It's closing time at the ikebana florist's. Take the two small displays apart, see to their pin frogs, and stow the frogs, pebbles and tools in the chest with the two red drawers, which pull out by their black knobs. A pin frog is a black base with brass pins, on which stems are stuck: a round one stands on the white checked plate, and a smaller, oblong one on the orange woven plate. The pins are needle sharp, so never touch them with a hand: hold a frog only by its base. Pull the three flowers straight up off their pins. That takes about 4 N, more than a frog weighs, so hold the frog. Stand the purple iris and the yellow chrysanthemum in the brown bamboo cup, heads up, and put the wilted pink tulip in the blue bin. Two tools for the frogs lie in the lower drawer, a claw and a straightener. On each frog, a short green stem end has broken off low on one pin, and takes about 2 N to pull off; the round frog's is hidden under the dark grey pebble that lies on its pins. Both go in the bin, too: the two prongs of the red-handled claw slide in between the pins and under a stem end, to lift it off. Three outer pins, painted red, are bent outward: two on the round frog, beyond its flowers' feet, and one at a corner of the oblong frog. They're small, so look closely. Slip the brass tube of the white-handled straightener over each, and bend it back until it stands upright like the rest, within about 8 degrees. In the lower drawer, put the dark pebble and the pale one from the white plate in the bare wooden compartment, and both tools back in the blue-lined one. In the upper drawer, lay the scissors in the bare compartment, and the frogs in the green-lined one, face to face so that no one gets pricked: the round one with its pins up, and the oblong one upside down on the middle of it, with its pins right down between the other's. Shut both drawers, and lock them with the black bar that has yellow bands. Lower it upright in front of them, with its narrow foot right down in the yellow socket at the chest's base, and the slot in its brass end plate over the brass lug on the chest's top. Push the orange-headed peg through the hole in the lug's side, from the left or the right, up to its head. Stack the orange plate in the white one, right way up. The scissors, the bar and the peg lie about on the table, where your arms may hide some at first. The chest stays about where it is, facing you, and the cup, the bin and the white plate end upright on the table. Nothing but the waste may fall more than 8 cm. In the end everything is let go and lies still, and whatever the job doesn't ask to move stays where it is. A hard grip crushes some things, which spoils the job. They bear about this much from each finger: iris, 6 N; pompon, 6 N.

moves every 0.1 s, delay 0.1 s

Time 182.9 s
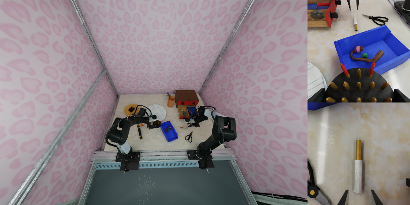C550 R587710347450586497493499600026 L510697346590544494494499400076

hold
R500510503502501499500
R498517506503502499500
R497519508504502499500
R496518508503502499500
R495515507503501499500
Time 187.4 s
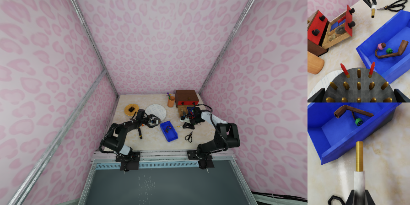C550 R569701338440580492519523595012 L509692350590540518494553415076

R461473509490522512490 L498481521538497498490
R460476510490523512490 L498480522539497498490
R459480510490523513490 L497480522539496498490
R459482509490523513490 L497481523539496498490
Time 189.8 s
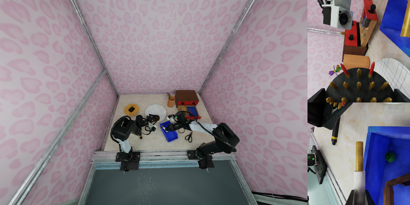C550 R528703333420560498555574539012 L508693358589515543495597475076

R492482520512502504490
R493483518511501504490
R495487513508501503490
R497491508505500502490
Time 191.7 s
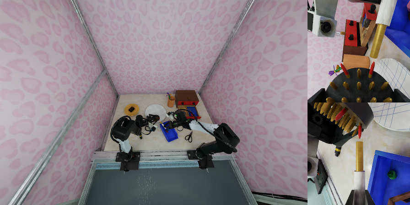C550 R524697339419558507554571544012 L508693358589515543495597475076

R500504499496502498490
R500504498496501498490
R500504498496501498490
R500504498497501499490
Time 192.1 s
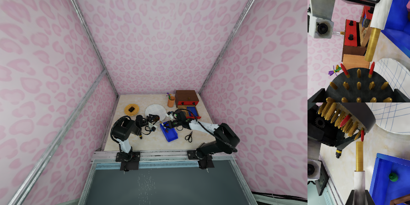C550 R524696340419558508555571544012 L508694358589516543495597475076

R499503499
R499503499
R500503499
R500503500
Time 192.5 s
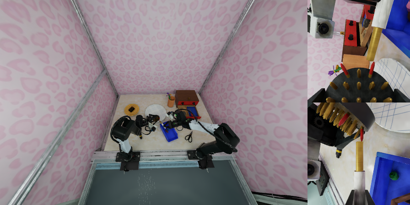C550 R524696340419558508556572542012 L508694358589516543495597475076

R500503500
R500502500
hold
hold
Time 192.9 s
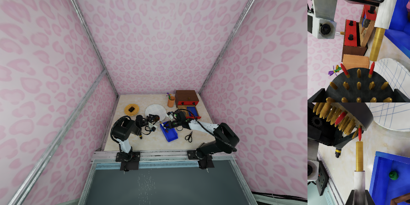C550 R524697340419559507556572541012 L508694358589516543495597475076

hold
R500500499499500500490
R499500499499501499490
hold
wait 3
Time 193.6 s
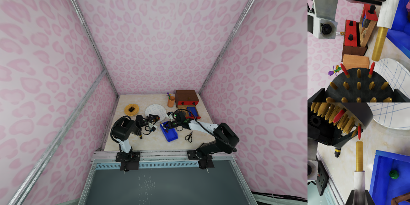C550 R524697339420559507557572540012 L508694358589516543495597475076

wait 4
R499499501
R498499502
R498499503
R498501503
R498502503
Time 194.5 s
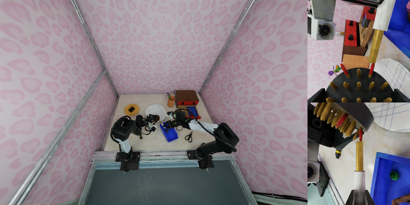C550 R523697340420559508557572540012 L508694358589516543495597475076

R497502504
R498501503
R499501502
hold
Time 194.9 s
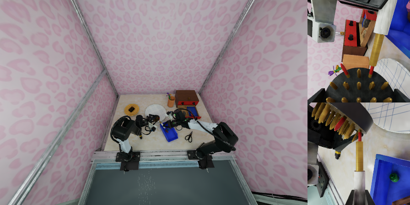C550 R523697340420560507557572540012 L508694358589516543495597475076

hold
hold
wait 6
R498500506500502501490
R497500510499504500490
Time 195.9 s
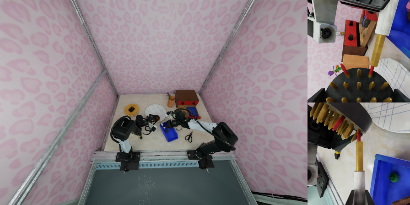C550 R523697341420560507557572540012 L508694358589516543495597475076

R496501511497509499490
R496501511494514497490
R496500507493519495490
R497500505491523494490
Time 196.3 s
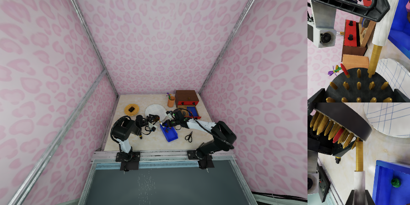C550 R521697342421560510559572535012 L508694358589516543495597474076

R498500502490524494490
R498497502490526494490 L501495500
R498495502490526494490 L501494500503501499490
R499495502490526494490 L501494500503501499490
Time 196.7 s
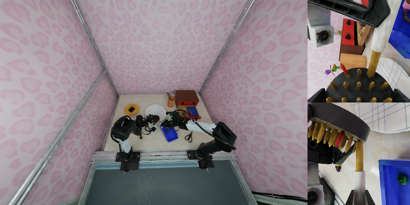C550 R517697341427565519568571518012 L507695358588518544494596472076

R499496502490526494490 L501494500503501499490
R500496502491525494490 L501494499503501499490
R500497502491525494490 L501494500503501499490
R499498502490525494490 L501496500
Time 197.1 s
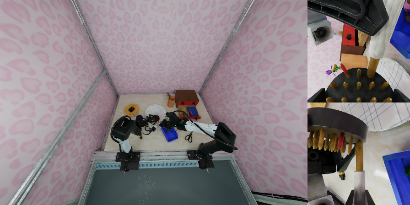C550 R514695341435571527573568498012 L507694358589517543495596474076

R494496501492521495490 L500498500
R489494501493517496490
R492496501496511498490
R496497501498507499490
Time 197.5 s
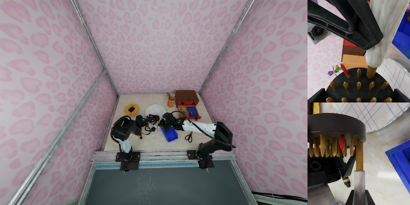C550 R511693341444576533575564480012 L508694358589516543495597475076

R498498500499504500490
R498498500
R500498498502498501490
R503498495504494502490
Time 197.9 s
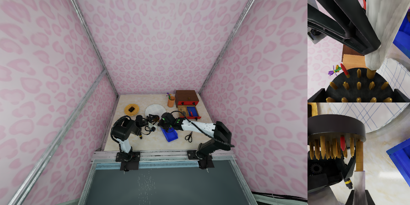C550 R511693341445577533574563476012 L507694358589515543495597475076

R503497489504494502490
R504497484503494502490
R503495480502495502490
R502495478502494502490
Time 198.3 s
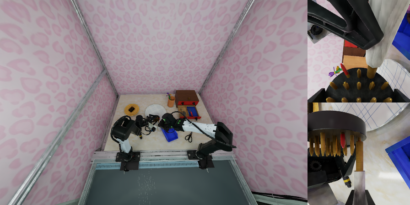C550 R512692339444576534574564480012 L508694358589515542495597476076

R502496483502495502490 L499501502
R502497488502497501490 L499501502
R508495493497492501490 L499501501
R514493494492487502490 L499501501
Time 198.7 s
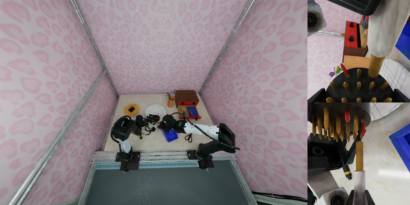C550 R511691335441574531574565484012 L508693358589515542495597476076

R520487497489482503490 L499501501
R521481500487479504490 L499501501
R519476498486476505490 L499501501
R518478494485474505490
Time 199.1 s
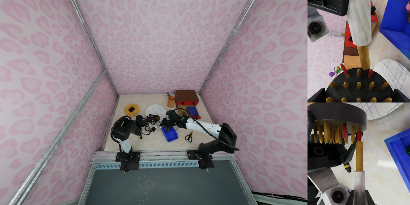C550 R516687338436575517573566485012 L508693358589515543495597476076

R519484489483472505490 L499502501
R521488485481471504490 L499503500
R522485487481473505490 L499504500
R521482489482474506490 L499504500
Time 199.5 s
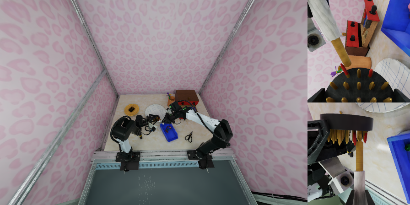C550 R520682342432573492573568491012 L508693358589514543496597477076

R514486487486480506490 L499504500
R509494483489486504490 L499503500
R506501480490492501490 L500502500
R504501486492496501490
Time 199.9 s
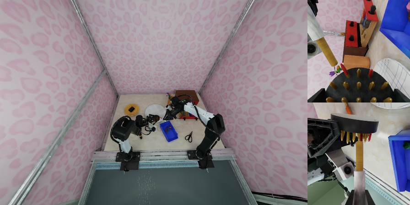C550 R523678345431569477571570498012 L508693358589515543495597476076

R502501493493498501490
R501501495494499501490
R501500493494498501490
R502499491494498501490
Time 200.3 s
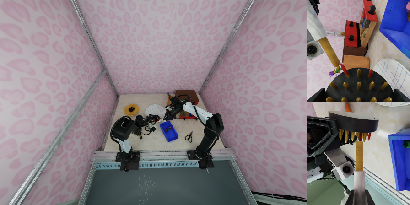C550 R523679345432569475571570498012 L508693358589515543495597476076

R502498491494498501490
R503499490494499501490
R503499489494499501490
R503500489493499501490
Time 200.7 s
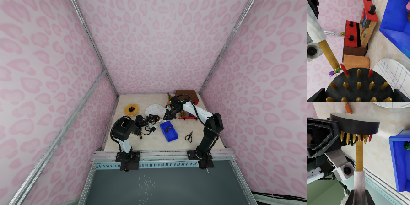C550 R522679346432569475571570499012 L508693358589515543495597476076

R504500490494499500490
R504501492495499500490
R503502495497500500490
R502502498
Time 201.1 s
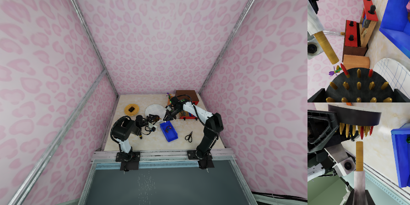C550 R523678343431567471571571496012 L508693358589515543495597475076

R501502499
hold
hold
hold
hold
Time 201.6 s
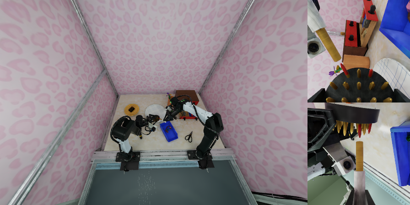C550 R523678343432567470571571495012 L508693358589515543495597475076

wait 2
R498501500502501499490
R496502499503502499490
R496502500503502499490
R497498501504501500490
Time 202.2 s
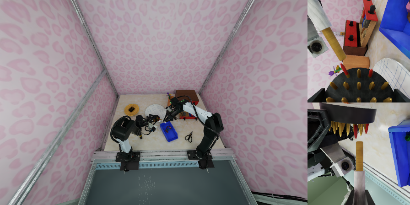C550 R523680343432567470571570493012 L508694358589515543495597475076

R496494502505500500490
R497494501505500500490
R497494500504500500490
R497494500504500500490
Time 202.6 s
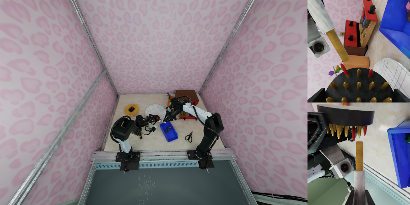C550 R523680343431567471571570493012 L508694358589515543495597475076

R498496500504500499490
R499498501
hold
R501501502
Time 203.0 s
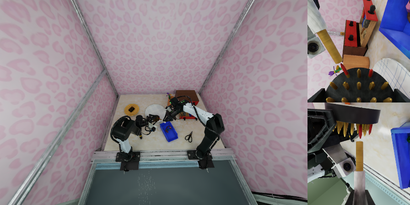C550 R522679342431568473571570495012 L508694358589515543495597475076

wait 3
R500500502
R499500503
R499501505
R499502506
R499502507
R498503507
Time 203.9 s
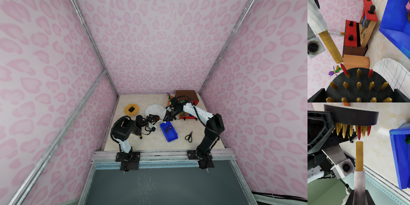C550 R522679343432568474571570496012 L508694358589515543495597475076

R498504506
R498505505
R498506504
R498506504
R498506505
